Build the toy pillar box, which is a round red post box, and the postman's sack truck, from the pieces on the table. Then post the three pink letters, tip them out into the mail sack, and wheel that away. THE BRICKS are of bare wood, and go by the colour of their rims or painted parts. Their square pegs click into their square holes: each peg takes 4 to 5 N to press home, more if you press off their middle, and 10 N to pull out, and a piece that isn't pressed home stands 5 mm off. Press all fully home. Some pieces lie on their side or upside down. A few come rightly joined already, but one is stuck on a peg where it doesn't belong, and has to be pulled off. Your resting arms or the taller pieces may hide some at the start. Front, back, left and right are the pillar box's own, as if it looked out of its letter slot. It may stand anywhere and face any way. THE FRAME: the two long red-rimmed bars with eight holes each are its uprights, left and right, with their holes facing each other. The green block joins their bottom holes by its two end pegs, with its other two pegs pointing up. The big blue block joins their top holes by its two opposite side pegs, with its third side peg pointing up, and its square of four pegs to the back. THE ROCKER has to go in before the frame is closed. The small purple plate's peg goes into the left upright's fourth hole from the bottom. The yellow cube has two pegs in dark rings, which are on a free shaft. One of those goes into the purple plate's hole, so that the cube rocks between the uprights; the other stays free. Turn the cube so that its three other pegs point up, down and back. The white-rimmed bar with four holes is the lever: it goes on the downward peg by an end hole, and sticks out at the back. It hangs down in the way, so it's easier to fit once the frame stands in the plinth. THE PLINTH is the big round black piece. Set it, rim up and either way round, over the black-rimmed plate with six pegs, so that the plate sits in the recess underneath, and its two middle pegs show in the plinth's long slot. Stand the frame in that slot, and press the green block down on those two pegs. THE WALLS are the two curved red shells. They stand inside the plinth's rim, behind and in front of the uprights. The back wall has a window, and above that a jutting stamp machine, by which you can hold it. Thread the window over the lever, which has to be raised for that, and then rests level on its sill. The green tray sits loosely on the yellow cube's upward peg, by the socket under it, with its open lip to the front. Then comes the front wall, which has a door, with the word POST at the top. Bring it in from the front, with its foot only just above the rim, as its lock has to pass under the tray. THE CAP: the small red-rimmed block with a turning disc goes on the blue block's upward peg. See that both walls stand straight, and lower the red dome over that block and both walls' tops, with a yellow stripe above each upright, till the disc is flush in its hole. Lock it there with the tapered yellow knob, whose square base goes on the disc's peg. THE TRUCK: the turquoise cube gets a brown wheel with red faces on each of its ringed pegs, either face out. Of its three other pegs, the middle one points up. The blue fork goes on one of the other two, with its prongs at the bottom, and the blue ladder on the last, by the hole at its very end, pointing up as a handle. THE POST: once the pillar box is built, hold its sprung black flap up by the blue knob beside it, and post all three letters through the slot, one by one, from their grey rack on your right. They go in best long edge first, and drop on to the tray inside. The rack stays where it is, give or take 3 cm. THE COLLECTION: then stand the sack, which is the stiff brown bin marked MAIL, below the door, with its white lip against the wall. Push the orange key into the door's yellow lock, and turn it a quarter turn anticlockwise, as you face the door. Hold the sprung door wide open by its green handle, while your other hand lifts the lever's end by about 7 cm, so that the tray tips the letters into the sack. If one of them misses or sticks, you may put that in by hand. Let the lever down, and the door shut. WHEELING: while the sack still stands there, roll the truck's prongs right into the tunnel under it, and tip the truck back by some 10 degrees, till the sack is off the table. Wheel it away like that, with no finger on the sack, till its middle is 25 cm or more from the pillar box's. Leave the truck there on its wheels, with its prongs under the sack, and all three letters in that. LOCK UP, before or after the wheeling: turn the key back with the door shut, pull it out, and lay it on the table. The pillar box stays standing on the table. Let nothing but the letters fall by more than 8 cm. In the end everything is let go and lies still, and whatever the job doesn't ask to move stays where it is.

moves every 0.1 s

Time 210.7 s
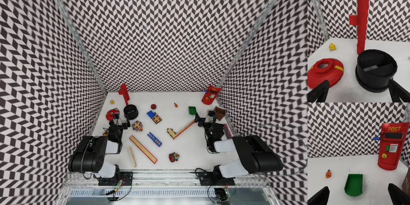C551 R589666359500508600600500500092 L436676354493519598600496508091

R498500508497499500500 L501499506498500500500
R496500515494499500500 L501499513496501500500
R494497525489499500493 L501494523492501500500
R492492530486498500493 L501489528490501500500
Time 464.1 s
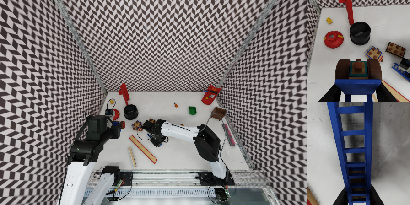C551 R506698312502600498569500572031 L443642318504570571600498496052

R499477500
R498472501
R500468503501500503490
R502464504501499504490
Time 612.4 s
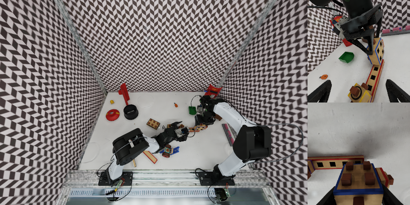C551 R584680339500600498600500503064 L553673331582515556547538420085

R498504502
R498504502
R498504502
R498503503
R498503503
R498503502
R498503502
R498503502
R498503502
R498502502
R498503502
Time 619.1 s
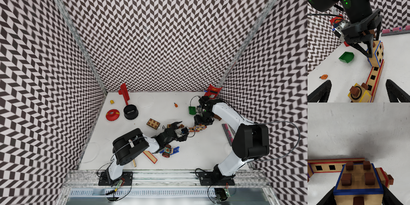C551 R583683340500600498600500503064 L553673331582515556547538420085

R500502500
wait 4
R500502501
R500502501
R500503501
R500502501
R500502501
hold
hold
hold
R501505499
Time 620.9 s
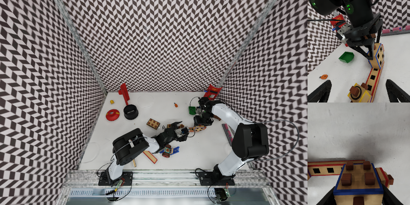C551 R583685340500600498600500502064 L553673331582515556547538420085

R502511493496499500490
R502513491495499499490
R502514491495499499490
R502516489494499499490
R502519488493499499490
R502519487492499499490
R502519487493499499490
R502519487493499499490
R502519487492499499490
R502519487492499499490
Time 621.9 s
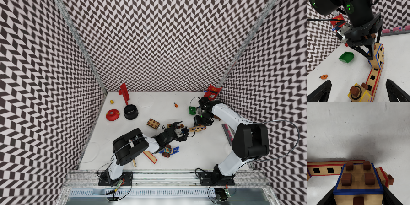C551 R583685340500600498600500502064 L553673331582515556547538420085

R502519487492499499490
R502519487492499499490
R502519487492499499490
R502519487492499499490
R501515490494500499490
R501511493495500499490
R501506496497500500490
R501502499499500500490
R500500500
R500497501501500500490
R500497501
R500498501
R500498501
R500498501
R500498501
R500498501
R500498501
R500498501
R500498501
R500498501
R500498501
R500498501
R500498501
R500498501
R501498501
R501498501
R500498501
R500498501
R500498501
R500498501
R500498501
R500498501
R500498501
R500498501
R500498501
R500498501500500500528
R500498501500500500528
R500498501500500500525
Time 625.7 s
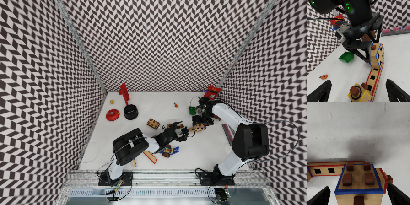C551 R583685340499600499600501502089 L553673331582515556547538420085

hold
R500502497
R500502497
R500501497
R501502497
R501501497
R501502497
R500502497
R500501497
R500502497
R501502497
R501501497
R500501497
R500502497
R500502497
R501501497
R501501497
R501502497
R500502497
R500502497
R500502497
R501502497
R501502497
R500501497
R500501497
R500502497
R501502497
R501502497
R501502497
R500497498 L496497508498498501500
R500493500500500500500 L492494516497496503500
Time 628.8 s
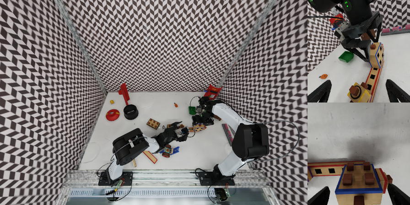C551 R583684341499600499600501502090 L553674331581517555546538420085

R500489500 L486488525494494505500
R500487499 L481477532493492505500
R500485497 L469461540490489505500
R500482496 L460456542488487507500
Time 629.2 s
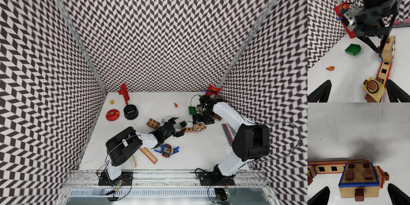C551 R583681341499600500600501502090 L546670340575527561551535421085

R500479495 L447457537484485509500
R499476495 L438462530481485511500
R495475491497500499500 L430470516478485512500
R490476488496501498500 L426473506477486512500
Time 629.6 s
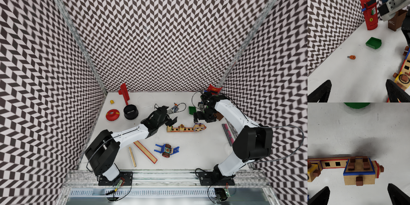C551 R583673342499600501600501501090 L528655351561541568562529427085

R479482481494503496500 L424476493477486511500
R470489475492505493500 L423476484477487510500
R462494468492507490496 L423477473478487509500
R461496465493510487500 L424477467478487508500
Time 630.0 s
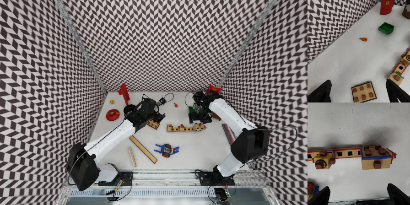C551 R571669335504600496600496500088 L505645349546559566570521432085

R458497456495514483490 L425479460480486506500
R456495450498516479492 L427479456481486505500
R454495450501514478488 L427473462488483500500
R453495454504511479492 L427466470494480495500
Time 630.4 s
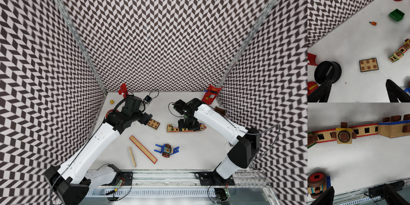C551 R552666320518598495598482495074 L483637339533569565580515443085

R450503474502499486489 L431463475501478491500
R445510490498488492492 L437461477505478489500
R441516499495479497488 L448463476506480489500
R438520499494473499492 L455468477506482490500
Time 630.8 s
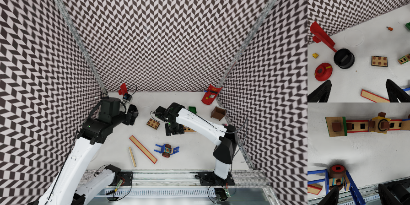C551 R531668317521598499598479507060 L463625333523562575593509464085

R435523489492467501500 L463473478506485491500
R433525482491464502500 L467475479507486492500
R438527477490465502500 L473477480507488493500
R443529475490466501500 L477480481506489494500
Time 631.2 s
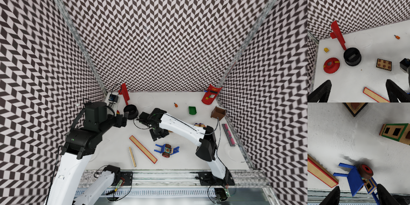C551 R507673313515599501591486539058 L453619327515556582598505478085

R453529474491470500500 L480483483505491495500
R459528473492472500500 L481485484505491496500
R468526474493476499500 L483485485505492496500
R472524475494478499500 L485485485505493496500
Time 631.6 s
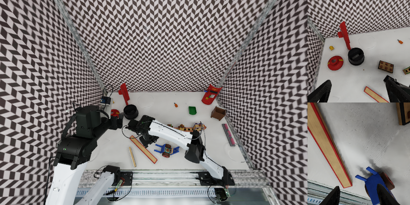C551 R492679306510600499578493562058 L448616324510552585599502487085

R477523479495482499500 L487487487505494497500
R480523481496484499500 L489488488504494497500
R483522485497488500500 L491489489504495497500
R483521489498490502500 L491490490504495498500
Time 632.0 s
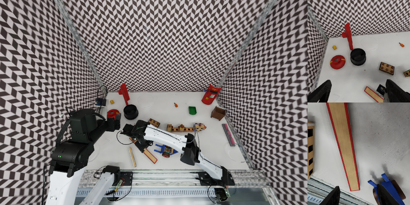C551 R485682302507600498570497572058 L445614321508550587600500491085

R483519493500493503500 L491489490504495498500
R484519496501495504500 L492490491504496498500
R489521496500496502500 L492491492503496499500
R492522496500497501500 L493491492503496499500
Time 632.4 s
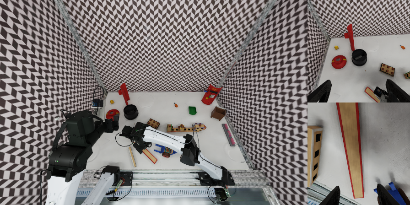C551 R481686301503600499568499573058 L444613319506548587600499494085

R493517497500497502500 L495492493503497499500
R494515496500497501500 L495491494503498499500
R496511496500497501500 L496491494503498499500
R496508497500497501500 L496492495503498499500
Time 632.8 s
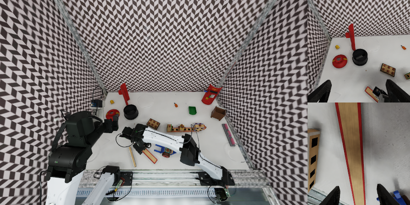C551 R481690301503600499568499573058 L443613319505548588600499495085

R498509496500497501500 L497492495503499499500
R498507496500497501500 L497491495503499499500
R498505496 L497492495503499500500
R497500497500497501500 L498491495503499500500
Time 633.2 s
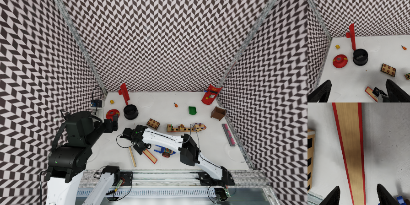C551 R481693301503600499568499574058 L443613319504548588600499496085

R497498497500497501500 L499491495503499500500
R498499496 L499492495503499499500
R498498496 L498491495503499499500
R498499497 L498491495503499499500
R498499497 L498491495503500499500
R498498497 L499491495
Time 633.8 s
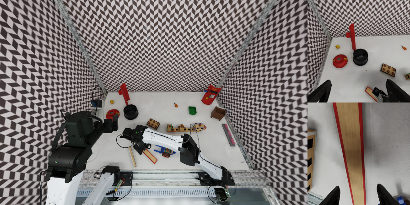C551 R481693301503600499568499574058 L443613319504548588600499496085

R498498496 L499491495503500500500
R498499497 L499491495503500500500
R498498497 L499491495503500500500
R498498496 L498491495503499500500
R498498497 L499491495503499500500
R498498496 L499491495503499500500
R498498497 L498491495503500500500
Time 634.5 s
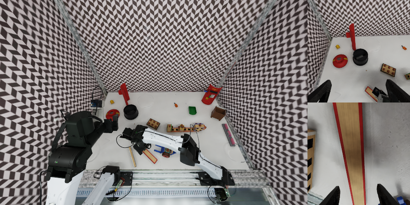C551 R481693301503600499568499574058 L443613319504548588600499496085

R498499497 L498491495503499499500
R498498496 L498491495503500499500
R498499497 L498491495503500500500
R498499497 L499491495503500500500
R498499497 L499491495503500500500
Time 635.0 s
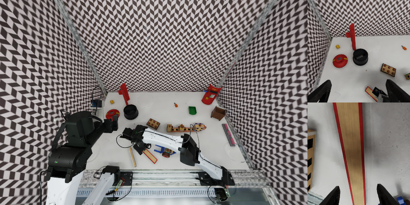C551 R481693301503600499567499574058 L443613319504548587600498496085

R498498496 L499491495503500500500
R498499497 L499491495503499500500
R498498497 L499491495503500500500
R498498497 L498491495503499500500
R498499497 L498491495503499500500
R498498497 L499491495503500499500
R498501497 L498491495503500499500
R499503498 L498491495503500500500
R498506496 L499491495503500500500
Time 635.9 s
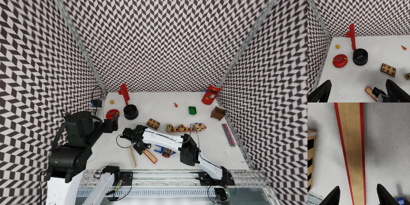C551 R480693301502600499567499574058 L443614319504548587600498496085

R498510495 L499491495503500500500
R498512494 L499491495503500500500
R497512495500497501500 L498491495503499500500
R498511495 L499491495503500500500
